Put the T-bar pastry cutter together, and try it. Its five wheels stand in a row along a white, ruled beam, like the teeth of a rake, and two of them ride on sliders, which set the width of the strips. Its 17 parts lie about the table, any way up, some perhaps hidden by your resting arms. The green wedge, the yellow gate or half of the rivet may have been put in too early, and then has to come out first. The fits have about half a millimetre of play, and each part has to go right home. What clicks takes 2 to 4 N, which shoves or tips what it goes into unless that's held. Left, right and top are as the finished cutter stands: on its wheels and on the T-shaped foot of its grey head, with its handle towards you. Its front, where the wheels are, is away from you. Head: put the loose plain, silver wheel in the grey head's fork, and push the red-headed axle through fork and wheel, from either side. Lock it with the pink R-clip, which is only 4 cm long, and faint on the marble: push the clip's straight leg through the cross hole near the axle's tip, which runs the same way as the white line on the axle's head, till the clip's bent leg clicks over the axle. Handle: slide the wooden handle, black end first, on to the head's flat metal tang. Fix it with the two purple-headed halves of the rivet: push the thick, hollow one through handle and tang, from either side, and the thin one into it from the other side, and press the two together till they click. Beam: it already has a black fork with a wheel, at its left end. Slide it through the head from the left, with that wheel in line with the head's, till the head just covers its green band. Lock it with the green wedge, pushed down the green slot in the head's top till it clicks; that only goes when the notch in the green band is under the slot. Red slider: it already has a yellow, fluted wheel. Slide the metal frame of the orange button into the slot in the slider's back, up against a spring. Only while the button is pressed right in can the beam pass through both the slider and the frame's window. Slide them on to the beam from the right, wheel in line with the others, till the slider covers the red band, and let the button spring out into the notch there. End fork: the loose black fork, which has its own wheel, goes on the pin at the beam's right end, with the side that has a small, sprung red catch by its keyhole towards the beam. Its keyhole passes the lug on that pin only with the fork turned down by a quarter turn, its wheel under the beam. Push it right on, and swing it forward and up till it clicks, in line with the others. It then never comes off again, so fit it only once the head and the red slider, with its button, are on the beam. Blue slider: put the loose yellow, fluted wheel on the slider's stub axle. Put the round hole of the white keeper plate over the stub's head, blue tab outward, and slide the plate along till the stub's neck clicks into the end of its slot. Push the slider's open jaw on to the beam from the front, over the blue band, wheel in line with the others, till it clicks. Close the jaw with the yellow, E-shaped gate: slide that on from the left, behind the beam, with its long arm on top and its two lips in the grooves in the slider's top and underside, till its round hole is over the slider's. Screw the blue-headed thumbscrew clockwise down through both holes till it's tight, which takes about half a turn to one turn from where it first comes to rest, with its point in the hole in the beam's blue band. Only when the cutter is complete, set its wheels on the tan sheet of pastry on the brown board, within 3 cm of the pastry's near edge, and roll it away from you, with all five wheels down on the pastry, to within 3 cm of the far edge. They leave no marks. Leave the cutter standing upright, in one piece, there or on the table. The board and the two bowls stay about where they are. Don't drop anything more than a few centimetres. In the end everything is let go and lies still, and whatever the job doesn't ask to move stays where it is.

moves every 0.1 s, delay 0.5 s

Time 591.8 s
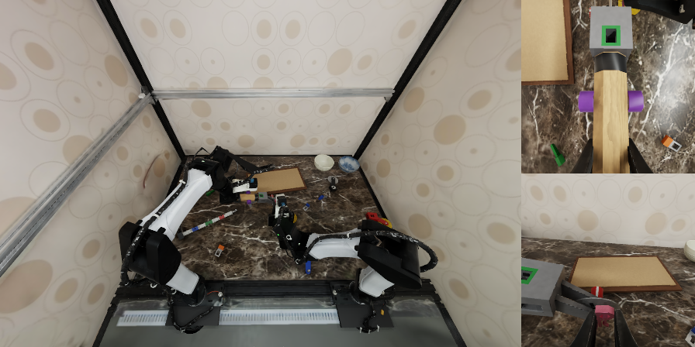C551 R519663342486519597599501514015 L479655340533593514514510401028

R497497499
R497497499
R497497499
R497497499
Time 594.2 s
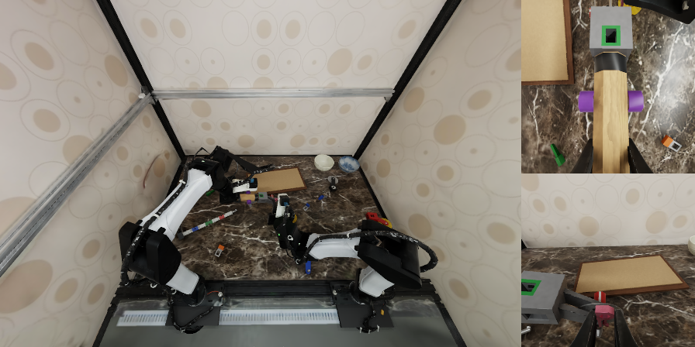C551 R519662342486517597598513512015 L479655340533593514514510401028

hold
R500502499499500502500
R501503499
R501504499498501502500
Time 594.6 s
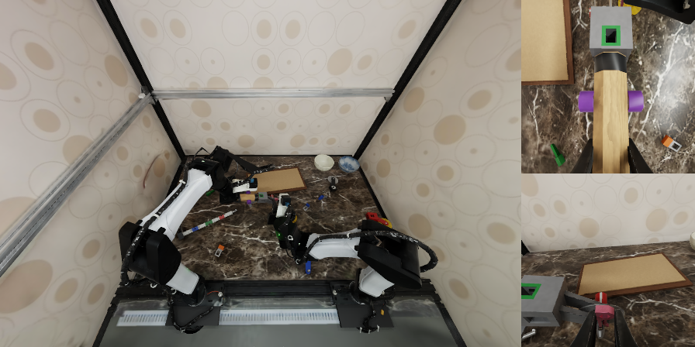C551 R519661342486517598598515512015 L479655340533593514514510401028

R501504499498501502500
R501504499498501502500
R501505499498501502500
R501505499
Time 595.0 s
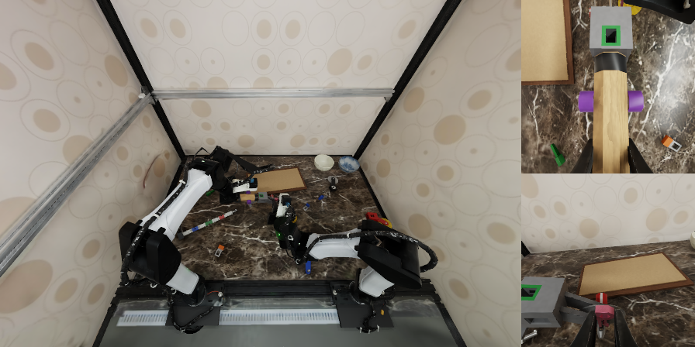C551 R519661342486517598598517511015 L479655340533593514514510401028

R502506499
R502506499
R502506499498500498500
R501505499
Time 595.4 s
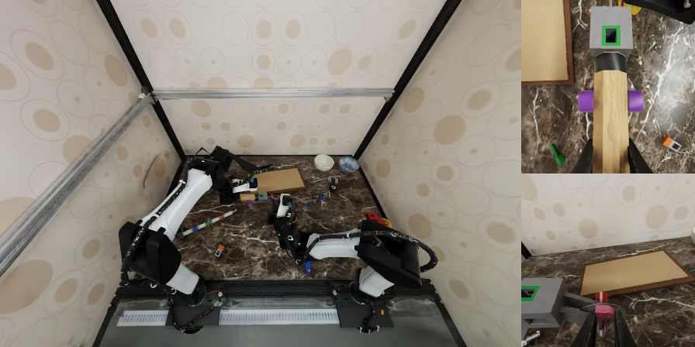C551 R519662342486517598597521511015 L479654340533593514514510401028

R501505499498500498500
R501504499498500497500
R501504499499500497500
R500503499
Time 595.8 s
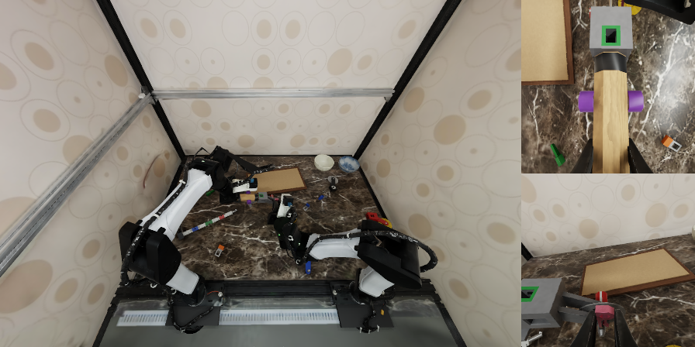C551 R519662342486517597597523510015 L479654340533593514514510401028

R500503499
R500503500
R501503500
R501503500
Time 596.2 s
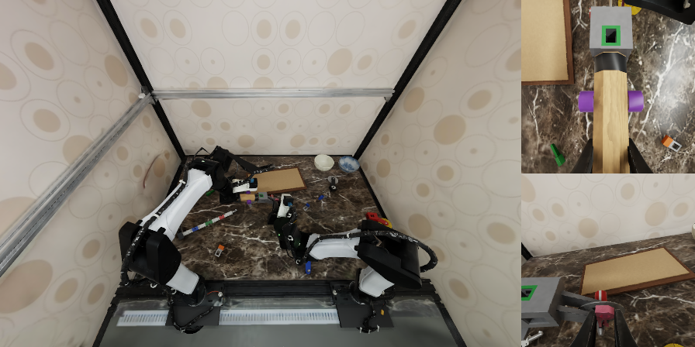C551 R519662342486518597597523510015 L479654340533593514514510401028

R500503499
R500503499
R500503499
R501503500
R501505499498500498500
R502506499
R502507498498500499500
R502507498497501499500
R502508498497501499500
R502508498497501498500
R502507499498500498500
R502506499498500497500
R502507499498500496500
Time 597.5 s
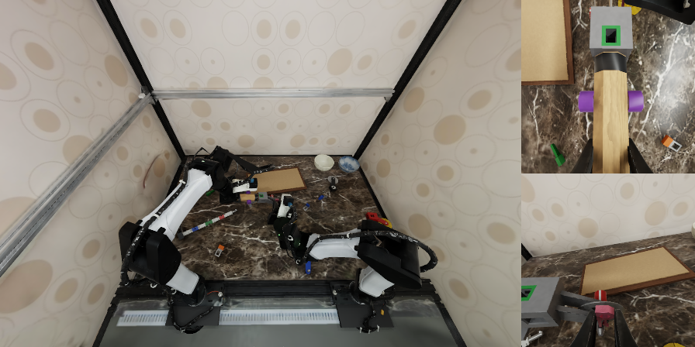C551 R519663342486518597597524509015 L479655340533593514513511401028

R502507499498500496500
R502506499498500496500
R502506499498500496500
R501507498498500496500
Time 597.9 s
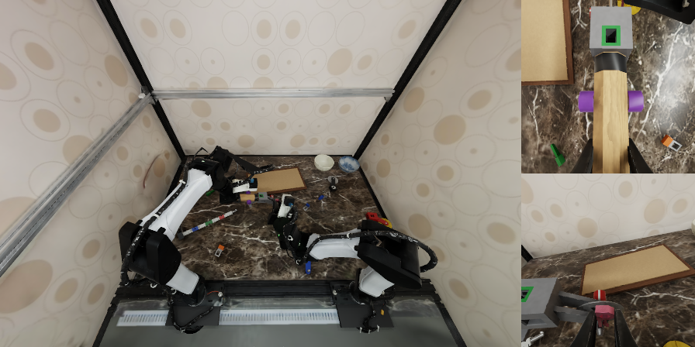C551 R519663342486518597596526509015 L479655340533593514513510401028

R501507498498500496500
R502507499498500496500
R502506499498500496500
R502506499498500496500
R502507499498500496500
R502507499498500496500
R501507499499498496500
R499507499499496495500
R498507500500494494500
R496507500501493493500
R496507500500494494500
R497507500500495495500
R497507500499496496500
R497507500499497496500
R497507500499497496500
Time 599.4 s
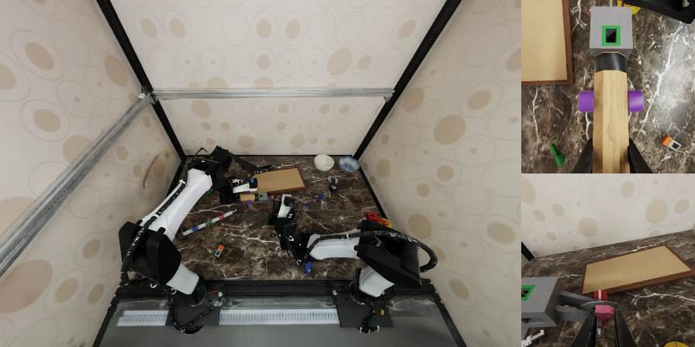C551 R519663342484518597596525511015 L479655340533593514513510401028

R498507500499497497500
R498507500499497497500
R498507500499498497500
R498507500499498497500
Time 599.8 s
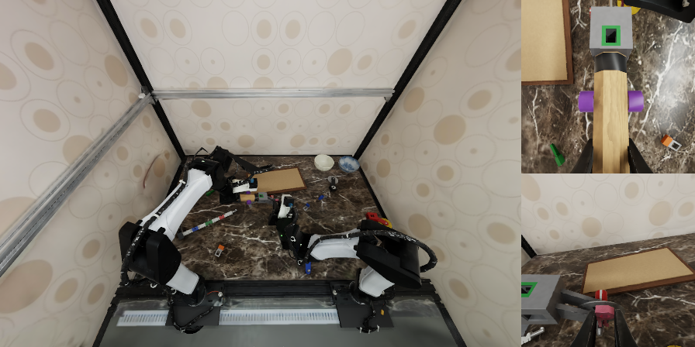C551 R519663342482517597596523514015 L479655340533593514513510401028

R498507500499498497500
R498507500499498497500
R498507500499498497500
R498507500499498497500
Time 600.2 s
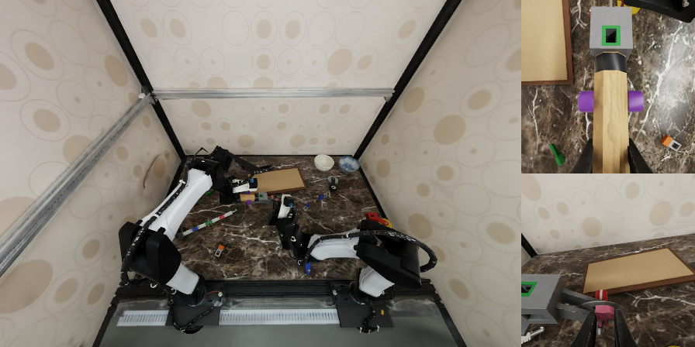C551 R519663342482517597596523514015 L479655340533593514513510401028

R498508500499498497500
R498508500499498497500
R499508500
R498507499
R499507500
R499507500
R499505500
